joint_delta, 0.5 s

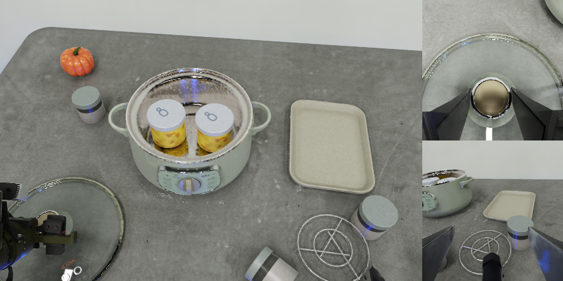R joints 2 1 1 -10 -18 3, 229 -241 140, 92 34 -20, 33 -94 -12, 89. L joints 1 61 23 -12 0 0, 276 307 56, 61 1 -79, 3 -100 0, 47. Camera 73 6 605, 60 6 -80, 9 -100 0

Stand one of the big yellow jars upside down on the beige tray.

L500497497510500500519
